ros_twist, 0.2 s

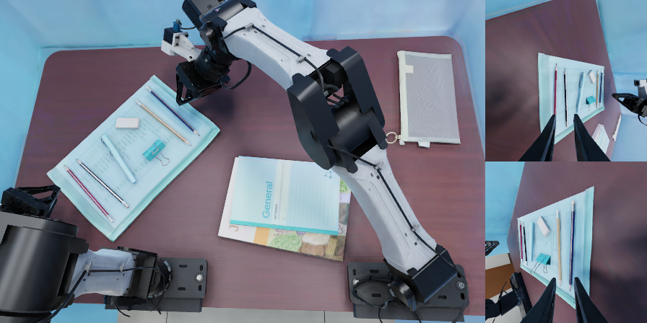R 360 191 65, -22 62 -75, 60 -52 -61, 26. L 141 426 90, 67 -13 -73, 59 -51 63, 27. Camera -6 1 710, 33 9 -94, 3 -100 -9

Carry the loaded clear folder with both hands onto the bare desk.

right_twist: {linear: {x: -0.001, y: -0.001, z: 0.006}, angular: {x: 0.00, y: -0.02, z: -0.01}}
right_gripper: {position: 0.027}
left_twist: {linear: {x: 0.003, y: -0.002, z: 0.004}, angular: {x: -0.02, y: 0.00, z: 0.00}}
left_gripper: {position: 0.027}
